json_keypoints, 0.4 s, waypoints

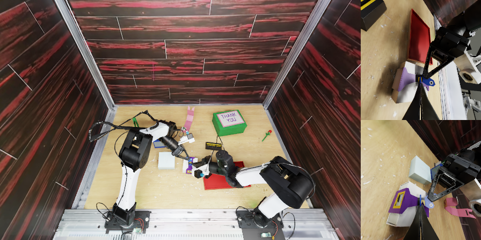R 245 -14 66, 36 84 -41, 71 3 70, 2. L 276 20 73, -47 -73 -50, -70 -3 71, 2. Camera -123 50 883, 64 1 -77, 0 -100 -1
{"right": {"points": [201.7, -115.1, 114.3, 236.9, -14.5, 58.0, 252.5, -13.8, 73.3]}, "left": {"points": [332.4, 107.4, 133.3, 267.9, 20.0, 81.1, 283.2, 20.7, 65.7]}}

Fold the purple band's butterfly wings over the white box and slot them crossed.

{"right": {"points": [196.5, -110.8, 117.2, 234.8, -10.3, 62.8, 249.0, -10.1, 76.9]}, "left": {"points": [335.1, 101.4, 128.2, 267.5, 16.2, 76.5, 281.4, 16.3, 62.2]}}
